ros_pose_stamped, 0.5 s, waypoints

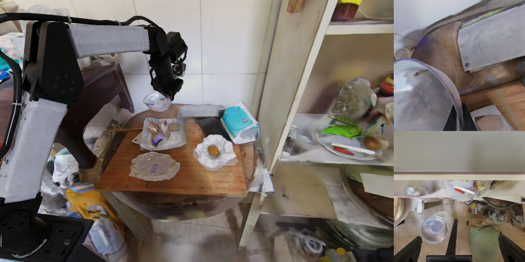R 277 -446 309, 47 0 -88, 0 -100 0, 92. L 487 187 108, 39 6 -92, -32 -93 -19, 5. Camera -90 -5 418, 76 13 -63, 12 -99 -6
right_pose: {position: {x: 0.2770, y: -0.4457, z: 0.3085}, orientation: {x: -0.971, y: 0.002, z: -0.240, w: 0.000}}
right_gripper: {position: 0.0918}
left_pose: {position: {x: 0.4873, y: 0.1870, z: 0.1082}, orientation: {x: -0.963, y: 0.178, z: -0.191, w: 0.066}}
left_gripper: {position: 0.0052}

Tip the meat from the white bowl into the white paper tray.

right_pose: {position: {x: 0.2770, y: -0.4457, z: 0.3087}, orientation: {x: -0.971, y: 0.002, z: -0.240, w: 0.000}}
left_pose: {position: {x: 0.4943, y: 0.2070, z: 0.0649}, orientation: {x: -0.944, y: 0.203, z: -0.197, w: 0.169}}
left_gripper: {position: 0.0000}
